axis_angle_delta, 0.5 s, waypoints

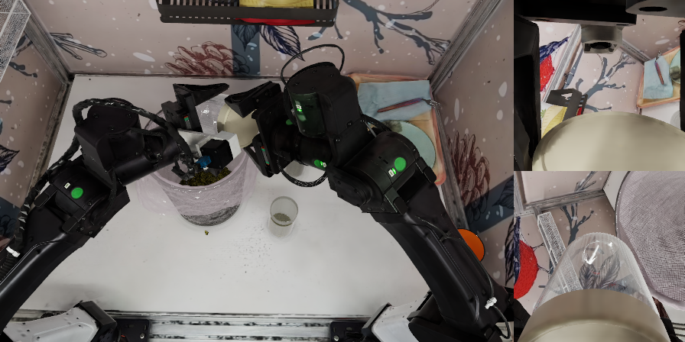R 293 -3 439, 54 69 -49, -42 -28 -86, 77. L 308 19 434, 57 -81 -15, -53 -22 -82, 95. Camera -24 -23 915, 44 -1 -90, 1 -100 2

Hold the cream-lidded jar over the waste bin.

right position: -0.2 -0.5 0.1; rotation: -0.82 -0.54 -0.19 1.2; gripper: 3.6
left position: 1.2 1.3 -2.0; rotation: 0.57 0.16 0.80 17.6; gripper: 9.6
